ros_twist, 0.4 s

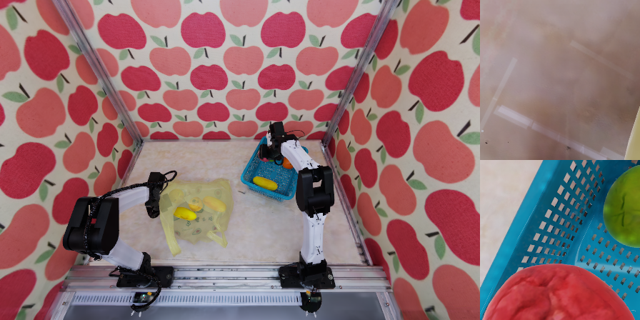R 511 -181 136, 45 24 -86, 6 -97 -24, 60. L 276 310 19, 17 8 -98, 49 -87 1, 5. Camera -129 -59 879, 64 1 -77, 0 -100 -1

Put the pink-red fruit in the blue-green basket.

right_twist: {linear: {x: 0.018, y: -0.023, z: -0.099}, angular: {x: 0.00, y: 0.01, z: 0.00}}
right_gripper: {position: 0.055}
left_twist: {linear: {x: 0.000, y: 0.000, z: 0.000}, angular: {x: 0.00, y: 0.00, z: 0.00}}
left_gripper: {position: 0.002}
